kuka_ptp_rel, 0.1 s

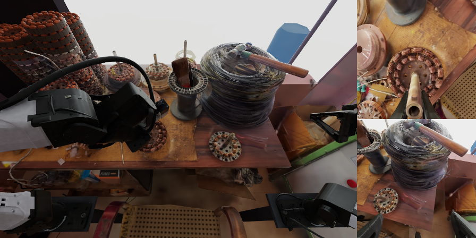R joints 37 35 63 -65 19 14, 175 -337 288, 79 19 -58, 23 -97 0, 91. L joints -61 84 67 -47 -18 -1, 215 123 153, 48 -21 -85, -75 -60 -27, 15. Camera -26 24 549, 59 -1 -81, -1 -100 1

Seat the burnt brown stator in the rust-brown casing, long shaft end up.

R: GRIP(91.6)
L: PTP_REL {A1 3.28, A2 2.39, A3 6.21, A4 -4.65, A5 2.31, A6 -0.39}
L: GRIP(0.0)
